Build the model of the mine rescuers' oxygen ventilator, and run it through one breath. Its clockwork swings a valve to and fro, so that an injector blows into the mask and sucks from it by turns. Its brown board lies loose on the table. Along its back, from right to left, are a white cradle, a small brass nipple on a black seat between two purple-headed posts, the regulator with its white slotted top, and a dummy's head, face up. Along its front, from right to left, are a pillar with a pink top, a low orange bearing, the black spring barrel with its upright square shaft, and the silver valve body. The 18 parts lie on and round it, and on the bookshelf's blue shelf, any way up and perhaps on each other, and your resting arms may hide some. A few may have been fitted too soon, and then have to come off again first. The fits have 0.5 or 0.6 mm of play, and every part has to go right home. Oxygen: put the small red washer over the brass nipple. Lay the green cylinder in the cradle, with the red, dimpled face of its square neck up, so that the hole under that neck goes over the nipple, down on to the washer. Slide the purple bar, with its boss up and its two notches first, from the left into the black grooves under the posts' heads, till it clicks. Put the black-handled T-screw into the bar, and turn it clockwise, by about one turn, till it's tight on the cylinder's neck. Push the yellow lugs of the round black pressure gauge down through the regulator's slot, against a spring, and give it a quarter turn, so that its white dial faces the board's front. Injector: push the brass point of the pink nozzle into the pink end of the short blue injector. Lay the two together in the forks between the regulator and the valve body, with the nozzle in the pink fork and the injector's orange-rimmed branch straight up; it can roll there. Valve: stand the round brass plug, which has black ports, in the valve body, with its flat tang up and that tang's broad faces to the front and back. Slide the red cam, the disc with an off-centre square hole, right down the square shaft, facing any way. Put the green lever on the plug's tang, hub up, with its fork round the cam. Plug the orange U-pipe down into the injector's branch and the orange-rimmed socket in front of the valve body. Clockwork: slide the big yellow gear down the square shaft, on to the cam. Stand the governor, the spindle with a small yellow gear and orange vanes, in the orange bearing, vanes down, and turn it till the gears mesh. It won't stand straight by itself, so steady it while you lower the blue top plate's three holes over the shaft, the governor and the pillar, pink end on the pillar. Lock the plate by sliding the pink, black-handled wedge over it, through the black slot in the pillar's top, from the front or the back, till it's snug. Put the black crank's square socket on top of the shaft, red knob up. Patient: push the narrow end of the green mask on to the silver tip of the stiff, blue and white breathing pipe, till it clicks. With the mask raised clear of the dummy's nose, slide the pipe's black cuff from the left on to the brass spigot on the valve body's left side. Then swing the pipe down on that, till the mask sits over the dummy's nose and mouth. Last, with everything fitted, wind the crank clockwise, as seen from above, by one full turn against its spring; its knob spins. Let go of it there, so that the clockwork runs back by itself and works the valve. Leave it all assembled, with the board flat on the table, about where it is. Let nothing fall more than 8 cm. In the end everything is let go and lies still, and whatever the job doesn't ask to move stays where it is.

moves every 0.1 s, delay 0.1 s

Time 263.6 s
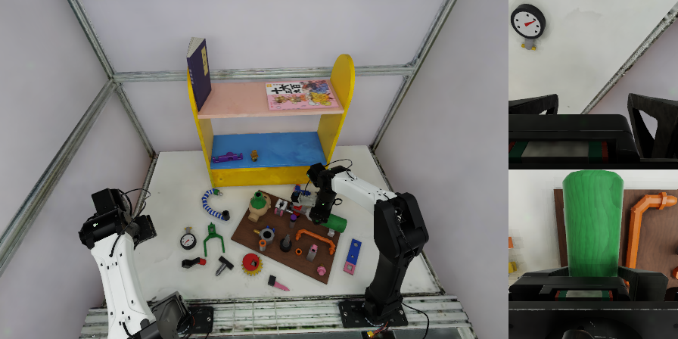C550 R558711357498600498459498409054 L407671321477591534413497450068

R501517499
R502519497
R502520496
R502518497
